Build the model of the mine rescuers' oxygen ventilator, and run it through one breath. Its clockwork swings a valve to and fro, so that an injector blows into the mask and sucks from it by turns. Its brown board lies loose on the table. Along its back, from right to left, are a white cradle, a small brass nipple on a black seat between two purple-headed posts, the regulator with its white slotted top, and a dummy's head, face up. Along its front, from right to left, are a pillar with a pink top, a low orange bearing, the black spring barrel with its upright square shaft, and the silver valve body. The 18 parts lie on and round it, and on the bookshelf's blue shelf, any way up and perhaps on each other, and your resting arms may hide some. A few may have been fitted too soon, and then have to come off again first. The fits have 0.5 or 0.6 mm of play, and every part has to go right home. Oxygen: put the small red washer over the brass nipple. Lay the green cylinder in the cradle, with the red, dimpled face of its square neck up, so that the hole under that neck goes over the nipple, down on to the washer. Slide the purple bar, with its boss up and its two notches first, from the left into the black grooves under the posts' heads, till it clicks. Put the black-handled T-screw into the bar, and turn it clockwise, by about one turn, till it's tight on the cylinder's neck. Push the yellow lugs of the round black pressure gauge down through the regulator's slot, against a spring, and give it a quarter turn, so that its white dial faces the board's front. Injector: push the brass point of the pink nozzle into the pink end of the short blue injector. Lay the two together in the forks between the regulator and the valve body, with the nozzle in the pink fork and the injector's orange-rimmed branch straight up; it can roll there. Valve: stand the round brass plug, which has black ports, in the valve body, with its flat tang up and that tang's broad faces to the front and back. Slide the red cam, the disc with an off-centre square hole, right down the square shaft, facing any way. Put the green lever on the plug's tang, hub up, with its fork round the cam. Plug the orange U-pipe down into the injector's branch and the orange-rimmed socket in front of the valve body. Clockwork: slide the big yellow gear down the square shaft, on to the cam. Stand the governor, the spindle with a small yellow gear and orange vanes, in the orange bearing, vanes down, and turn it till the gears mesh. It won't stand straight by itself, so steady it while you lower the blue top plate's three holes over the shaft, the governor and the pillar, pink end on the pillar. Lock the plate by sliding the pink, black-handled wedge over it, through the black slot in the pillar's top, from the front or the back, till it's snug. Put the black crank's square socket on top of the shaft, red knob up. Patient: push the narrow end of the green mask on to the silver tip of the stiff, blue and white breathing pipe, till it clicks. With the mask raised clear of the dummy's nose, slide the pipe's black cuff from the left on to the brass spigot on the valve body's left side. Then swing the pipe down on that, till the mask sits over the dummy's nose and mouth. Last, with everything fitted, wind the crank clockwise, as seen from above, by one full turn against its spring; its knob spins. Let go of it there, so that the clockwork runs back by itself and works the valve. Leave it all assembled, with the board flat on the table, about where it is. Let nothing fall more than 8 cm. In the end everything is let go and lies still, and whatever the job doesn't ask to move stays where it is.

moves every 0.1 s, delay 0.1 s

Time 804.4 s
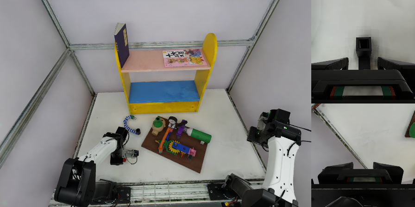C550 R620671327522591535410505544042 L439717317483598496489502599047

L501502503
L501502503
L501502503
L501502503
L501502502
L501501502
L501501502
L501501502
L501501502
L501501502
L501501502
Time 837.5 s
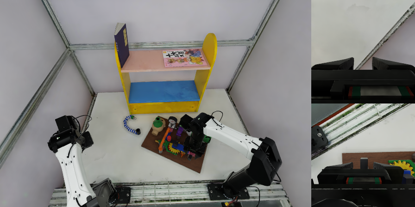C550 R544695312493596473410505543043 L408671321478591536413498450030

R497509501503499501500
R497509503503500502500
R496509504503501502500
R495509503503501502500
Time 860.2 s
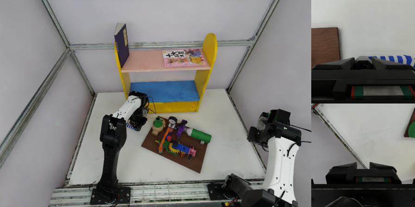C550 R619671327522591536410504543037 L466703360490597479412501547027

R452484483499477499513 L507476491506472494490
R436485476498467498500 L510471488509460490490
R434492473494458495500 L514473484509451487490
R442499473490455492500 L517480485508447485490
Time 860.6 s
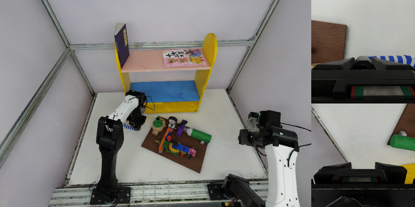C550 R599667323510590543401506511050 L467696356501599483402504520027

R456502476489455488500 L520487488505445483490
R463503480490455485500 L522491491504445481490
R468502482495455482500 L524492492501445479490
R470501484498454482500 L525491492500446478490
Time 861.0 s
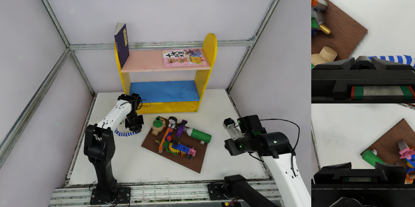C550 R583668317499593537410516458050 L471693349520598492406517470027

R473501487501454481500 L527490491497447476490
R475502488503455480500 L528490490494448474490
R474504489505455478500 L530490487490450471490
R473506490506455477500 L532490484487451469490
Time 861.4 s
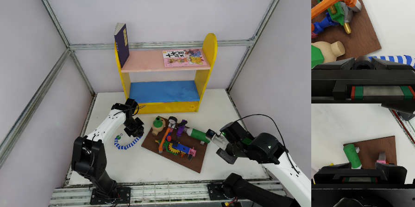C550 R571669312494592538448530420050 L476691342540592503437529428027

R473507492508457475500 L540489473483459469490
R472506494510458473500 L548487463481467469490
R469506495513459471500 L550487462485485476490
R467505496515461470500 L546489463490499484490
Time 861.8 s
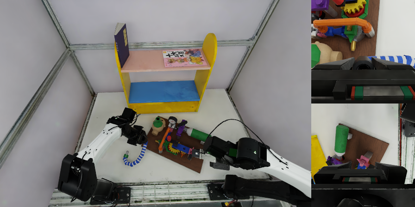C550 R559672307496591542502542409050 L486690330558581506472527408027

R463505496519462470500 L531492480495502490490
R460503496522463470500 L518497490497501493490
R452502495526463472500 L509499497498499494490
R445500495529464474500 L506499499499499495490
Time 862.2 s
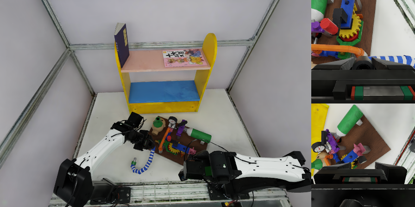C550 R544677302503582557553547429050 L493688326562578501470525408027

R434500494532466475500 L506499498499499495490
R425500493534467476500 L506499498499499496490
R419502493532472478500 L505500498499499496490
R417503493530477480500 L505500498500500496490
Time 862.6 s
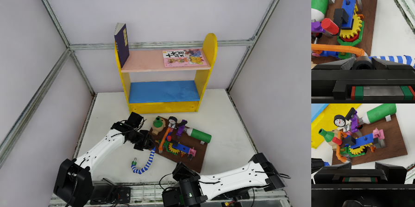C550 R522682297499563578585542467050 L493688326563578502471525408027

R415505495522486487500 L505500498500500496490
R416508497515493492500 L505499498500500496490
R439511513510499495500 L505499498500500496490
R463514529507502495500 L505499498500500496490
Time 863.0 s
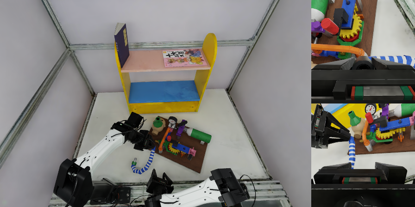C550 R493689293495551586590540482050 L493688326563578502471525408027

R489510536506502494500 L505499498500500496490
R494506532505501495500 L505499498500500496490
R496503518505498496500 L505499498500500496490
R499501509505498496500 L505499498500500496490
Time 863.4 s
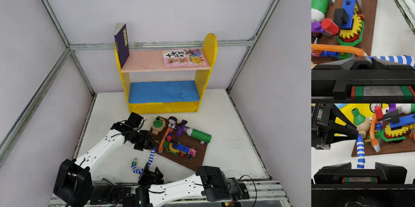C550 R491693302499550587590539478050 L493688325563577502472525408027

R500499505504498496500 L504499499
R501497505504498496500 L503499500
R502497505504499496500 L502499500
R503496505504499495500
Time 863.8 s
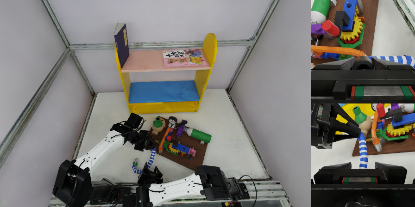C550 R490694302498550587590539480050 L494688325565576502472526408027

R503496505504499496500
R503495505504499496500
R503496505504499496500
R504495505504499496500
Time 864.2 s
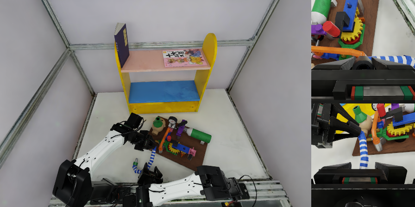C550 R490694302498550587590539480050 L494688325565576502473526407027

R504495505504500496500
R504495505504500496500
R504495505504500496500
R504494505504499496500
R504495505504499495500
R504495505504499496500
R504495505504500496500
R504495505504500496500
R504494505504500496500
R504494505504500496500
R504494505504500496500
R504494505504500496500
R504494505504500496500
R504494505504500496500
R503495504504500496500
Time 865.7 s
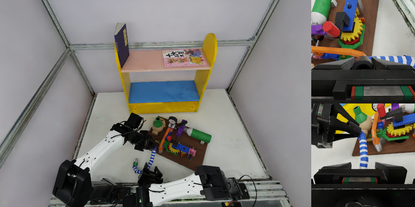C550 R490693303498549587591538481050 L494688325566575502473526407027

R502496503503500497500
R500498502
hold
hold
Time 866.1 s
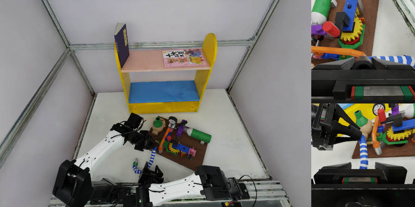C550 R491692303499547588591536482050 L494688325566575502473526407027

R499502501
R499502501
R499502501
hold
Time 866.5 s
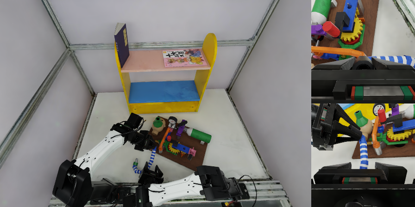C550 R491692303499547588591536482050 L494688325566575502473526407027

hold
hold
hold
hold
hold
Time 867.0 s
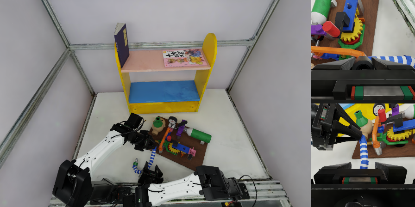C550 R491692304500547588592536482050 L494688325566575502473526407027

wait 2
R501501503
R501503506
R501504508
R501505508
R501505508
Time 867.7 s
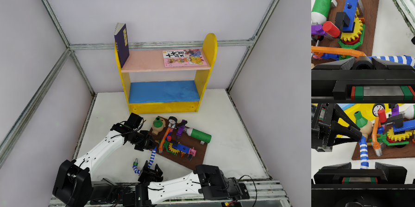C550 R491693306501546589591536480050 L494688325566575502473526407027

R500504507
R500503507
R499501506
R499500506
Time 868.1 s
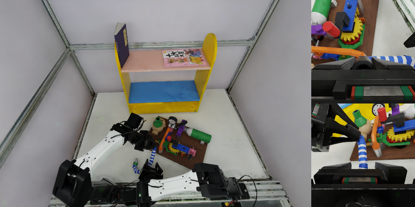C550 R491696308502546589592534480050 L494688325566575502473526407027

R499499507
R500499507
R500498508
R499497508
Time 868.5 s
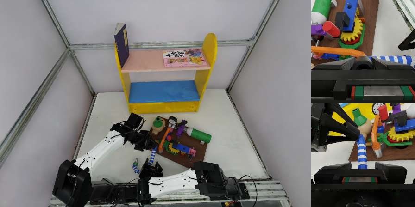C550 R491698311502546589592533480050 L494688325566575502473526407027

R499495508500499503500
R499494506500499503500
R499492503500499503500
R499492501500498503500
